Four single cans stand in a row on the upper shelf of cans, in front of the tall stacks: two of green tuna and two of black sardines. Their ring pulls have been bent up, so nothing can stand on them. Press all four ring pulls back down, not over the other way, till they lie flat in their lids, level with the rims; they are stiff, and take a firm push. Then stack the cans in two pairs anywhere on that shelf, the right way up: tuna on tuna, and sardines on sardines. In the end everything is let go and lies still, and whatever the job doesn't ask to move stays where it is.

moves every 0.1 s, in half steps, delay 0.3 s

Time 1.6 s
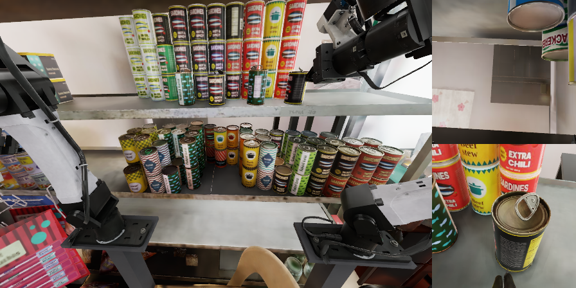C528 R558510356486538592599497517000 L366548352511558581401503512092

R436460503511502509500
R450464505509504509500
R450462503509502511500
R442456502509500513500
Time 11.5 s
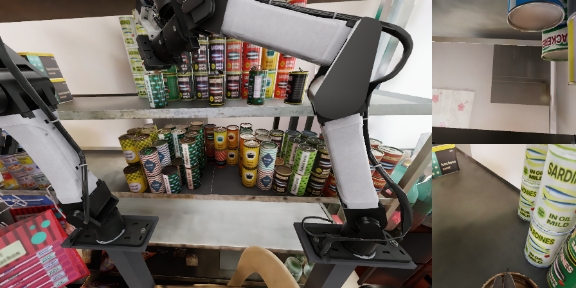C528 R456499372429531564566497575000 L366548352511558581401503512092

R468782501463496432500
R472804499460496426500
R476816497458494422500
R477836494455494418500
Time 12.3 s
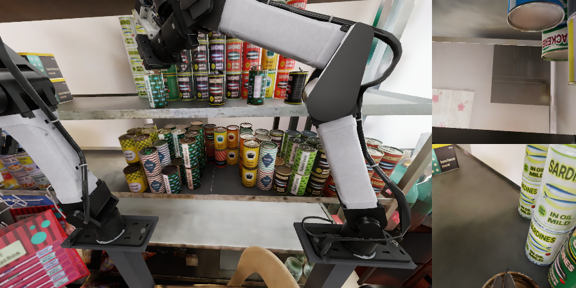C528 R455499372430534563566498575000 L366548352511558581401503512092

R474818501460496422500
R476816501460498424500
R478804504462500426500
R478806504462498426500
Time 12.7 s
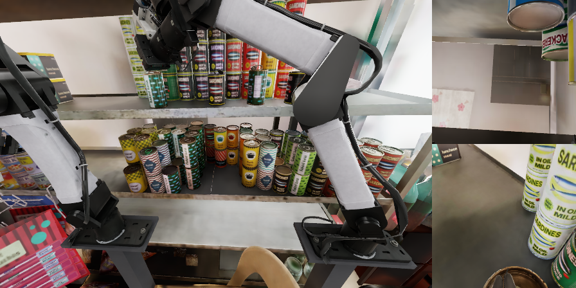C528 R455502371430540560564497577000 L366548352511558581401503512092

R478804504462498426500
R478806504464498425500
R476696504477502454500
R475588507490506481500
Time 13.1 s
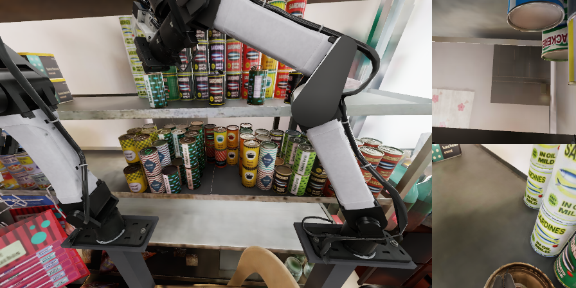C528 R455502371430540560564498577000 L366548352511558581401503512092

R488522503498506496500
R500470502503508508500
R518478498503506506500
R530488495501506506500
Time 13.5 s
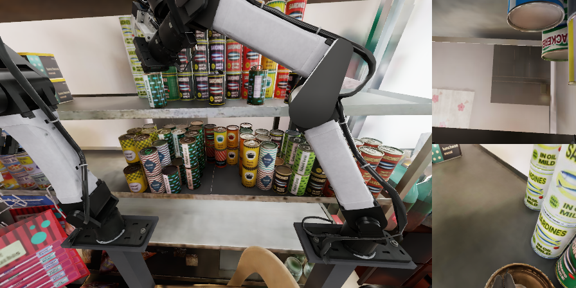C528 R453502372430539560565498576000 L366548352511558581401503512092

R529518493495504494500
R525530491493504489500
R500620496483502468500
R485714495472500447500
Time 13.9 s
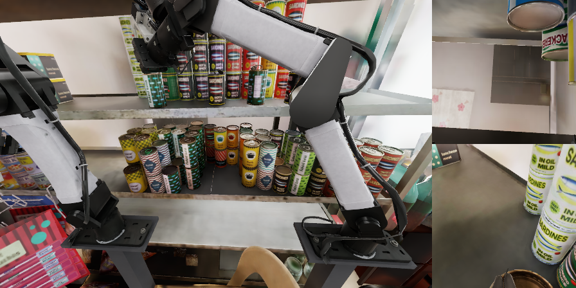C528 R454501372430538561565498576000 L366548352511558581401503512092

R487788493464498427500
R491862489456496410500
R491854489456498410500
R497838488459498412500
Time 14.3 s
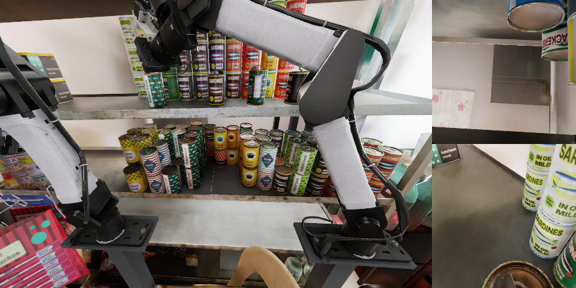C528 R455502372430537561565499576000 L366548352511558581401503512092

R497728492472500441500
R500620496485502467500
R515536492497504490500
R525460491507504511500
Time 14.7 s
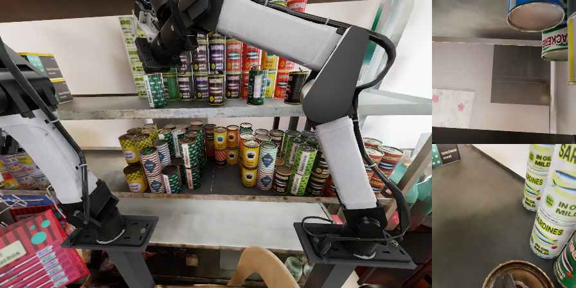C528 R455502372430537561565499576000 L366548352511558581401503512092

R537452486514506517500
R548444481522510522500
R584452477518526514500
R610468472511540505500
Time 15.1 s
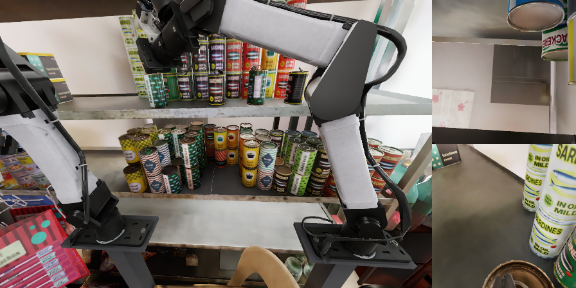C528 R455501372429533562566500575000 L366548352511558581401503512092

R620482477504550502500
R625492485500556502500
R634498490498556502500
R642500489498554502500
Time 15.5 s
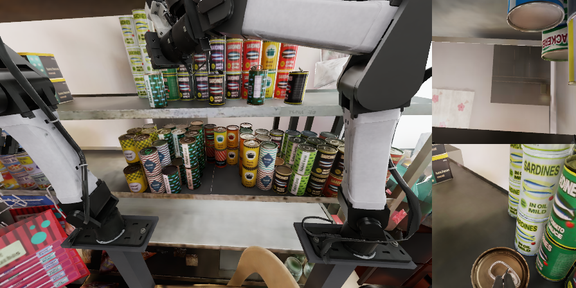C528 R467497367436525573574498567000 L366548352511558581401503512092

R650492490501540506500
R654484488501526508500
R653482486501516508500
R649486484501510506500
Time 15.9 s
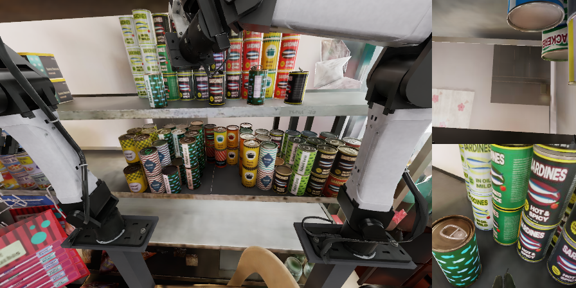C528 R485499366454527585587495548000 L366548352511558581401503512092

R604496493500508504500
R554504496
R516514498
R504522500497502494500
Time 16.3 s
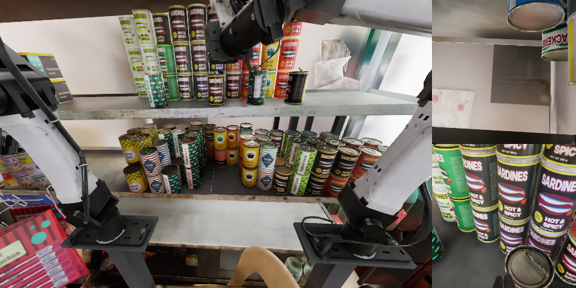C528 R507494363458523588590499543000 L366548352511558581401503512092

R506518499
R506518499
R506518499
R506518499
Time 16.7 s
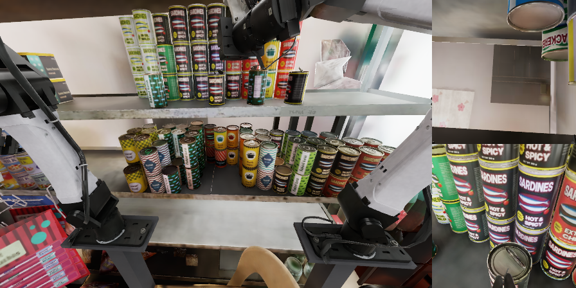C528 R508494363458523588590500543000 L366548352511558581401503512092

R506518499
R506514499
R506506499
R506500499
R506498499
R506498499
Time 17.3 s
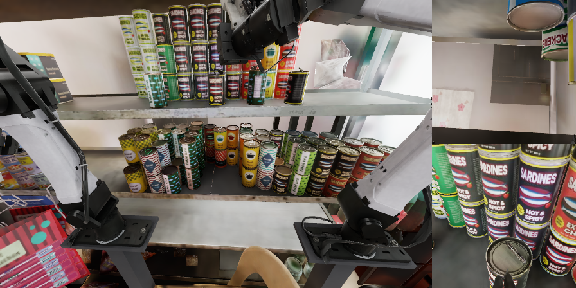C528 R508496363458525588590498543000 L366548352511558581401503512092

R506498499
R506498499
R506498499
R506498499
R506496499
R504496500
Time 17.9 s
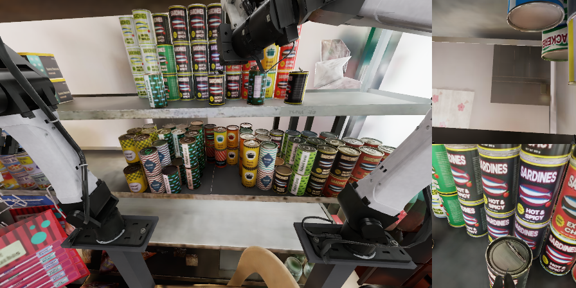C528 R508497363459525588590498543000 L366548352511558581401503512092

R504494500
R502496500
R502496500
R504496500
R502496500
R491494529
R480494558
R466494582
R452492583500492500500
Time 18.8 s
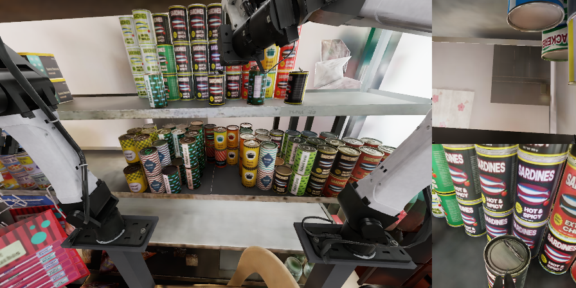C528 R509497364460525588591498542000 L366548352511558581401503512092

R459490553498490500500
R472488521498488500500
R480486504498488500500
R486488501498492500500
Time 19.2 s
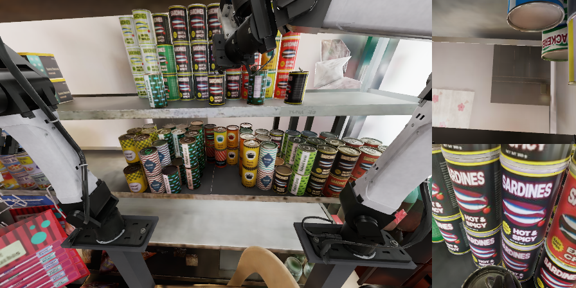C528 R506500377464527589592498538000 L366548352511558581401503512092

R482510504494492497500
R476532504489492491500
R466588506480490478500
R456644505470486463500
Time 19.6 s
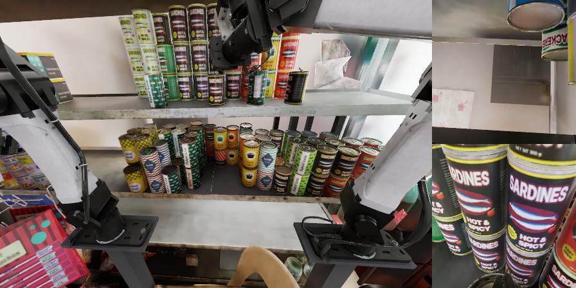C528 R505500377462530588591498540000 L366548352511558581401503512092

R452696499459484452500
R453740493450480441500
R454766487445480433500
R456796480438476426500
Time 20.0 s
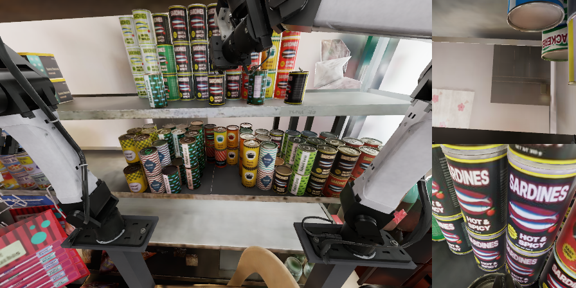C528 R505500377462531587591498540000 L366548352511558581401503512092

R460814478433476420500
R461834474429474415500
R461828472427474415500
R463822476425476413500
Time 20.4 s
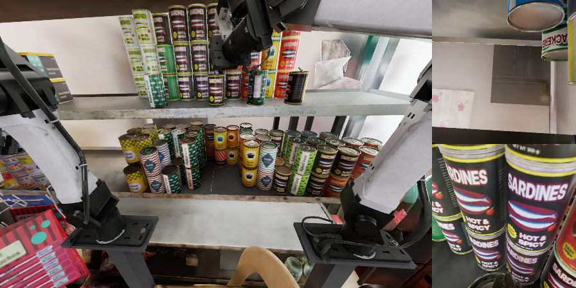C528 R505500377462531587592500540000 L366548352511558581401503512092

R470800485433482420500
R470800485436482422500
R470800485438482424500
R470800485438482424500
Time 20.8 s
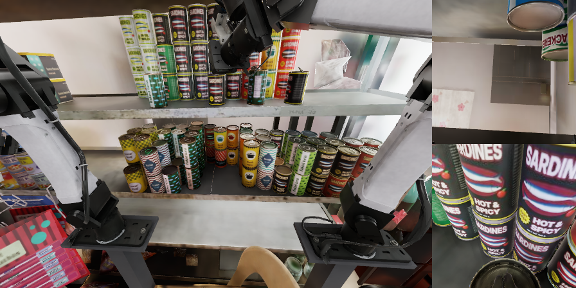C528 R504504375460538583590498544000 L366548352511558581401503512092

R470800485438482424500
R470800485438482424500
R470800485438482424500
R470800485438482424500
R475710491458488448500
R479618496479496470500
R494536497497500490500
R508452497515504512500
R524448483521504512500
R545434465529504511500
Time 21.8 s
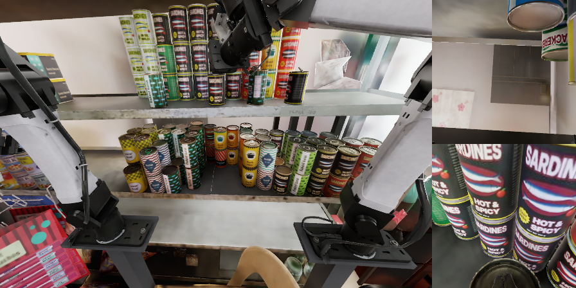C528 R504504375460538584590499543000 L366548352511558581401503512092

R579438446527504509500
R602452439521506504500
R615474450514506501500
R615486462510504499500
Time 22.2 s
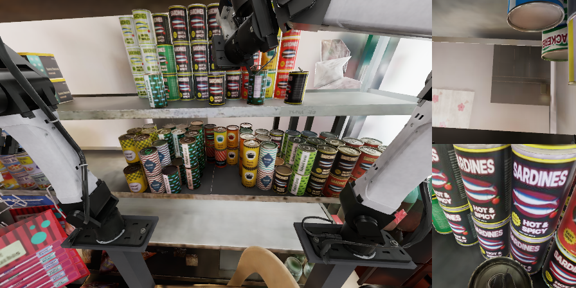C528 R509498371460527588591501542000 L366548352511558581401503512092

R616494474506502495500
R615496482
R569498491
R519500494502492498500
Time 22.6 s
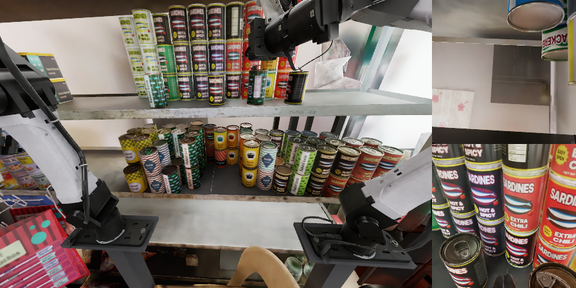C528 R530494363463521590592501538000 L366548352511558581401503512092

R488504497500490496500
R480512502499490492500
R484506502499492494500
R486506501499494494500
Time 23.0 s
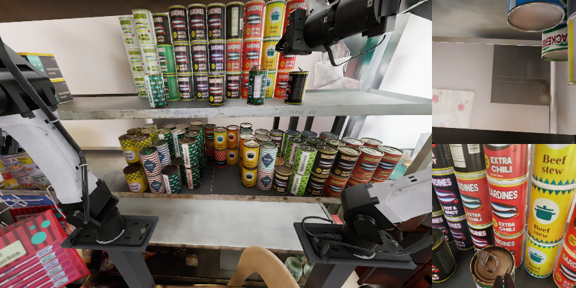C528 R542492361464518592593502536000 L366548352511558581401503512092

R488502501500494496500
R488502501500496496500
R488502501500496496500
R488502501500496496500
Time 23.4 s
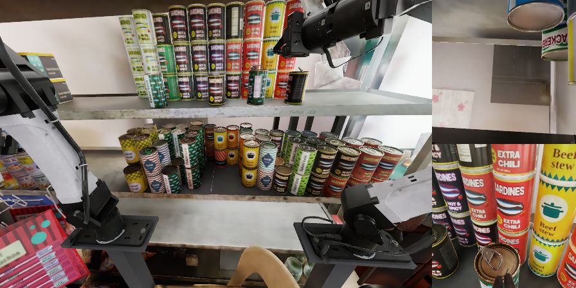C528 R541493361463519591593501538000 L366548352511558581401503512092

R490502503500496496500
R490502503500496496500
R490500501
R492500501
R492498501
R492498501
R492498501
R494498501
R494498499
R494498501
R496496500
R496496500
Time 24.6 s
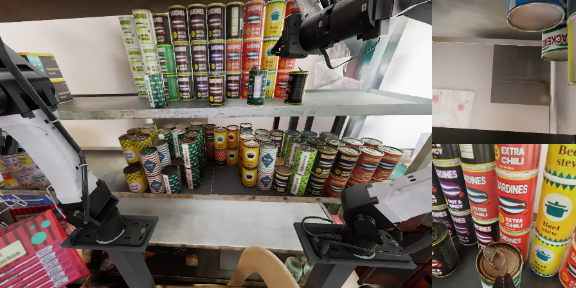C528 R540493361462520591592500538000 L366548352511558581401503512092

R496496500
R496496500
R496496500
R498496500
R500494500
R502494500
R502494500
R489492525
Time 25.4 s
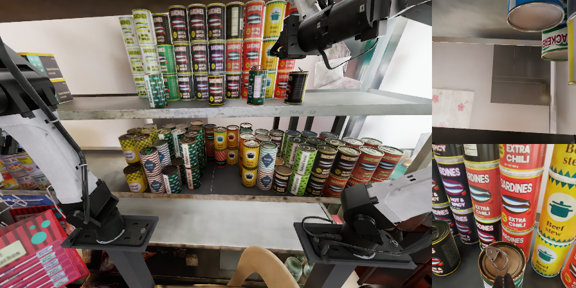C528 R540494361462520590592499539000 L366548352511558581401503512092

R477488551
R463486568
R455484569502494502500
R468486542500492502500
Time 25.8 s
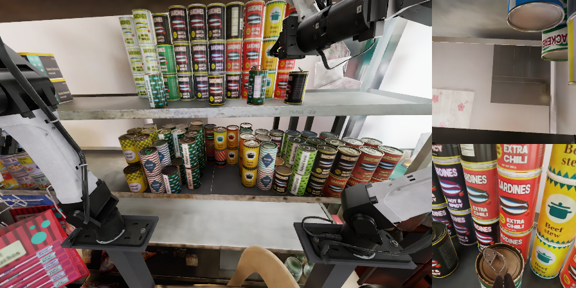C528 R539494365465521591593499536000 L366548352511558581401503512092

R483488514498492502500
R496490496498494504500
R502500496496496502500
R498524498492498497500
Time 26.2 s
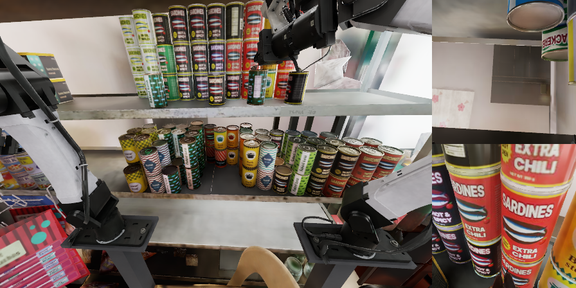C528 R532497375464525590592497538000 L366548352511558581401503512092

R494540503487498493500
R488582505478498484500
R483628508465498473500
R483668506456496464500
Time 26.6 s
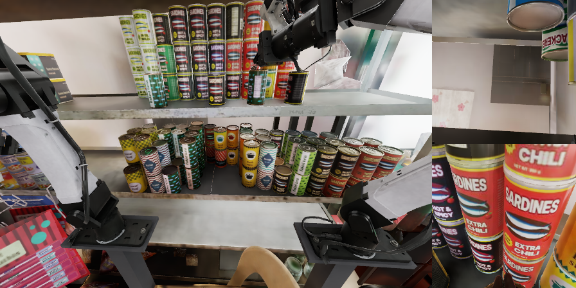C528 R533498375463527589592497539000 L366548352511558581401503512092

R484710504445496453500
R486730499440496448500
R488756497433494441500
R489772493429494437500
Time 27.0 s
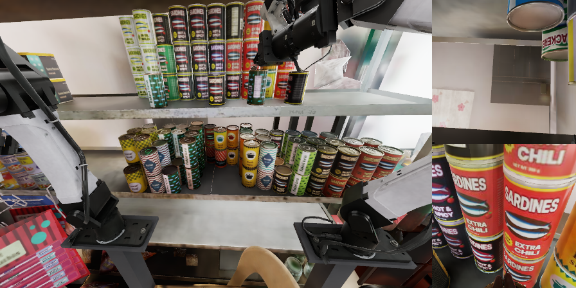C528 R533498375463528589592498539000 L366548352511558581401503512092

R491788491425494433500
R491782489418494430500
R491774487412494429500
R500500500500500500500
